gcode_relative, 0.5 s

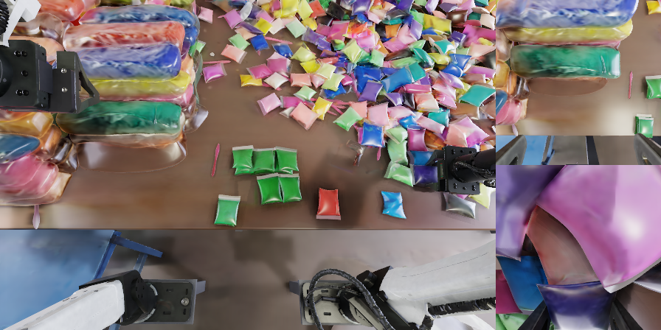R 277 -461 20, 25 -1 -97, -96 10 -25, 50. L 273 264 309, 47 2 -88, 0 -100 -2, 94. Camera 53 -1 552, 43 0 -90, 0 -100 0

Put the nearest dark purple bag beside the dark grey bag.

T1 G91 G1 X-18.0 Y7.8 Z31.0 A-2.2 B3.8 C16.3 S45.4
